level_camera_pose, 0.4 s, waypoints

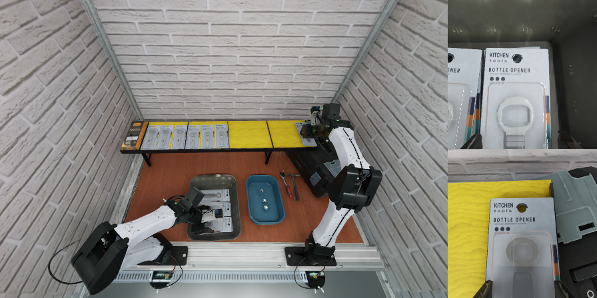R 425 655 636, -3 77 64, 100 2 2, 52. L -50 843 247, 57 82 -1, 1 -2 -100, 59. Camera 886, 1 78 63, 100 -1 0
R606664409497577564600502502052 L488711312557582499501498400059

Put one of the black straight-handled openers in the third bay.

R607666409495578563600503504048 L488712313558582500501499400058
